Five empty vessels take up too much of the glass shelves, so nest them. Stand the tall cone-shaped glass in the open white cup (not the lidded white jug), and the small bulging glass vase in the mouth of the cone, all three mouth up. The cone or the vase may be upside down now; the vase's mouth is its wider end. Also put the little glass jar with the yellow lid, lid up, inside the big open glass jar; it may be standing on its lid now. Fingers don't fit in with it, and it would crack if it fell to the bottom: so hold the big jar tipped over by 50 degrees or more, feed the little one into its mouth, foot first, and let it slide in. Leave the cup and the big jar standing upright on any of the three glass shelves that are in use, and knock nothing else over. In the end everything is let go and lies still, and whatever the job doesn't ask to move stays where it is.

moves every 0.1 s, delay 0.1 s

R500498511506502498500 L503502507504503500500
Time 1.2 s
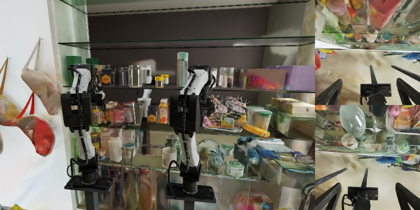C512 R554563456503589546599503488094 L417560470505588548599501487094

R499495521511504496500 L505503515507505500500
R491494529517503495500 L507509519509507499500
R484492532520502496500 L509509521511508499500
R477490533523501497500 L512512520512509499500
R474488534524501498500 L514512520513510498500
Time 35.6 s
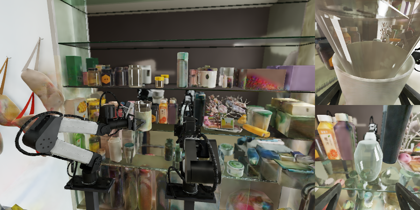C512 R545584482512502599599502488094 L479573474587501550550499413091

hold
hold
hold
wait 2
R500493503504500500500
R501485506509500500500
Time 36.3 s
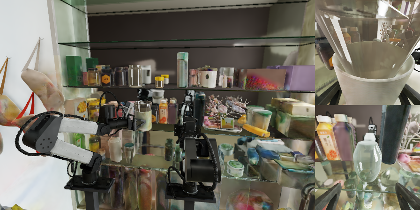C512 R545584483512500599599502488094 L479573474587501550550499413091

R501489513508499500500
R500493517506499500500
R499496521503498500500
R498495522503497500500
R498491522504497500500
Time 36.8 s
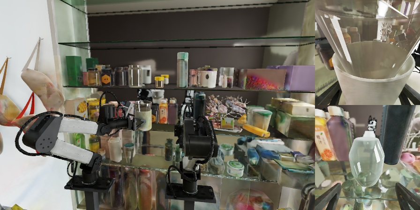C512 R546589489513503599599502487094 L479573474587500550550499413091

R498485523505497500500
R498481521506497500500
R498487519503497500500
R498492514502497501500
R497495512500497501500
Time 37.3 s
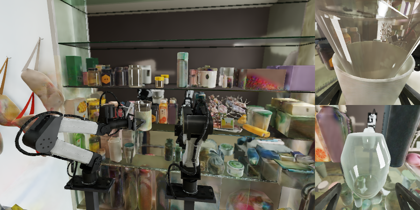C512 R548589495514502599599501486094 L479573474587500550550499413091

R497496509
R498497507499498501500
R498497506
R498497506
R498497506
R498497506
R498497506499498501460
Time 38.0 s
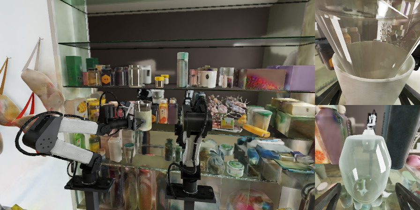C512 R548589496514501599599501486094 L479573474587500550550499413091

R498497506499498501460
R498497505499498501479
R500498503499500501487
R499498502500500501487
R499498501500500501487
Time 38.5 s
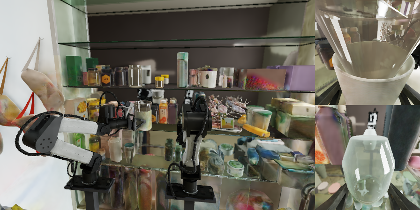C512 R547588497513503599599501487067 L479573474587500550550499413091

R498501500497499501490
R497503499493498501490
R497490497496498501490
R497478496499499500490
R498473495503499500490
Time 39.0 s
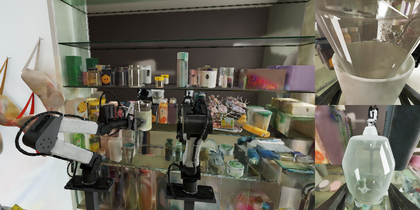C512 R547588497513509599599502487067 L479573474587500550550499413091

R499467497507500499490
R499469498509500499490
R499472499509500499490
R499473499509500499490
R500472499510500499490
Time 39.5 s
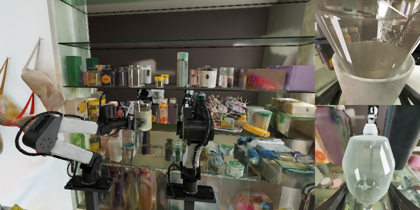C512 R547587496513513598599502487067 L479573474587500550550499413091

R500470500511500498490
R499469500512500498490
R499470500511500498490
R500475500510500499490
R501481501508500499490
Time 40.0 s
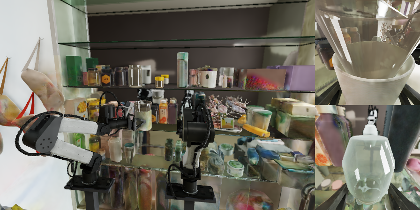C512 R547583496513507599599502487067 L479573474587500550550499413091

R500489501505500499490
R500495501
hold
hold
R500503500
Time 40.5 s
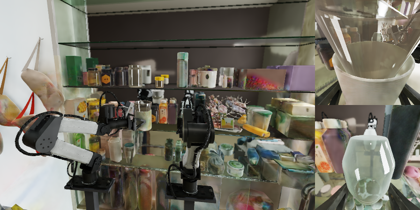C512 R547579496513502599599502487067 L479573474587500550550499413091

R500503500
R500503500
R500503500
R500503500
R500503500
R500503500
R500503500
R500503500
R500503500
R500503500
R500503500
R499516492494500500490 L501502498497502502490
R498529483488501501490 L502504497495503504490
R498539475484501501490 L502507495492504505490
R498537467485501501490 L502510494490505506490
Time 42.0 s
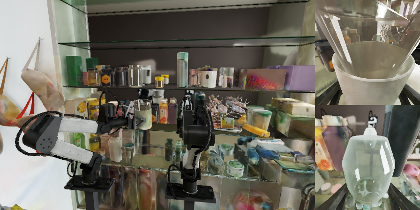C512 R547579494512505599599502488067 L479569474587500549549500413091

R498538463486502501490 L502513493488505507490
R496534461488501498490 L501512493487506508490
R495529463490500495490 L501510492487506507490
R493518469495497492490 L501511492487506507490
R490510475499495490490 L502514492487506507490
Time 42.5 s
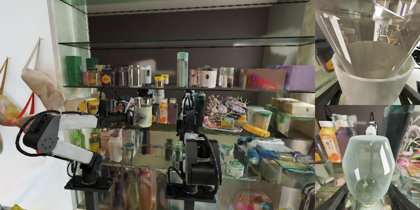C512 R544576479511503599599498489067 L479566473590506544544496411091

R490508482499494491490 L502518492487505507490
R488502487502494489490 L501516492487505507490
R486493489506493487490 L500514491487505507490
R488493493506493489490 L500513492489505506490
R487486492509493486490 L500512490489505506490
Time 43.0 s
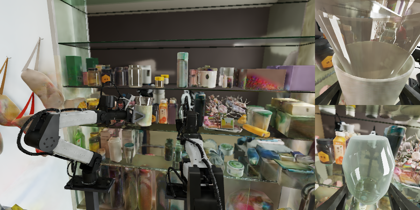C512 R542569473506491599599486493067 L479564471591512540541490409091

R486478492511493484490 L500512488488506507490
R485469490515493480490 L500510487487507507490
R484462491518493478490 L500508487488507507490
R482456490520493477490 L499510486487507507490
R481451489522493476490 L499512485486507507490
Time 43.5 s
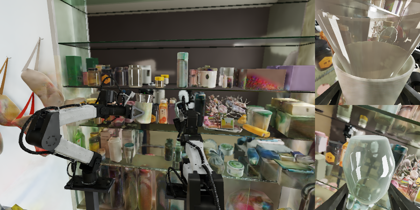C512 R537561471495480598593464497067 L479560469592517535538486408091

R480449490523493475490 L499512484485507507490
R480452492522493475490 L499511483485508507490
R480456495520494475490 L499511483485508506490
R479458496520494475490 L498511482485508506490
R479459498520494474490 L498511481484508506490
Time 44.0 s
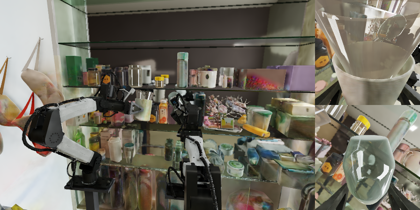C512 R531546469481464591581441494067 L478556467593522530534481408091

R480460500520494474490 L499510480484509506490
R481462502519495474490 L499509479484509506490
R480464503519495474490 L498510478483509505490
R480466502520495475490 L498510478483509505490
R481468503520495475490 L498510477483509505490
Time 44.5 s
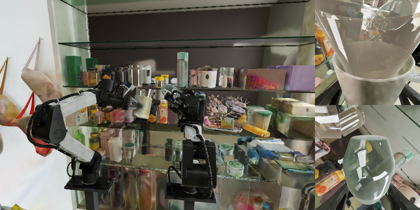C512 R522530472460455580556419483067 L478552464593527523530475408091

R483471504519495476490 L498509477482509505490
R484472504519496476490 L498509476482509504490
R485474504519496477490 L497508476482509504490
R485476504518496477490 L497509475482509504490
R487480506517496479490 L498508474481509503490
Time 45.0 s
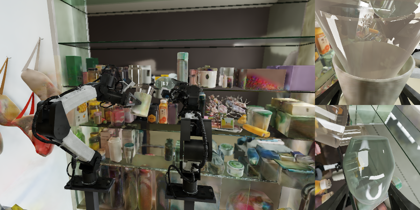C512 R515516473440453565531412465067 L477548461593531517527469409091

R488484507515497480490 L498507473481509503490
R489487509514497481490 L498507473480510503490
R490489511513497482490 L498506473480510503490
R490490512513497483490 L497506473480509502490
R490492513512497483490 L497506471479509502490
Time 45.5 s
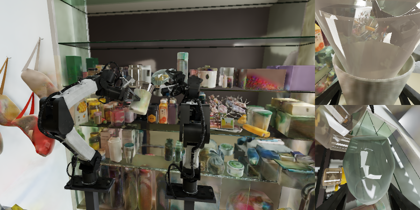C512 R509507474423458549509418444067 L476544459593534510524463410091

R489494515511496484490 L497503473481509501490
R487493514512496484490 L498500475484508501490
R488495518510496485490 L499499480488507501490
R489499522506496486490 L499499483491505501490
R489502528504497489490 L499504484490505500490
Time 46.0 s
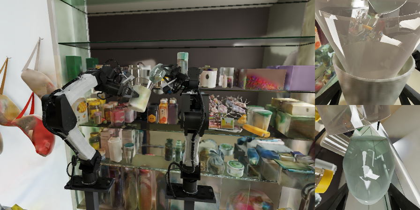C512 R503500475411470534494434425067 L475538457593535508522462410091

R489503534501499491490 L499510485488505501490
R484507528499500495490 L500513485487505501490
R482509523497502498490 L500513485487505501490
R487513519493503500490 L500513484487505501490
R492513514491503502490 L500513484487505501490
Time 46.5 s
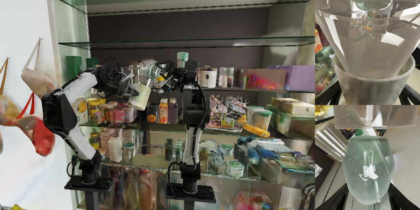C512 R496498477406477525490449414067 L475538457593535508522463410091

R496512510490503503490 L500512485488505501490
R495511505491502503490 L500511487489504501490
R496512503490502503490 L499510490491503501490
R497514506489502504490 L499508492493502501490
R497518509487502504490 L499507495495501501490
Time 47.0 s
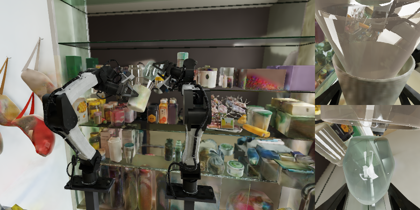C512 R494497473405477522490455411067 L475539453593536501518456412091

R496520511486502504490 L500505498496500501490
R496520512486502503490 L500504500
R498518512486502503490 L500502501
R500517515485503504490
R500518517484503504490
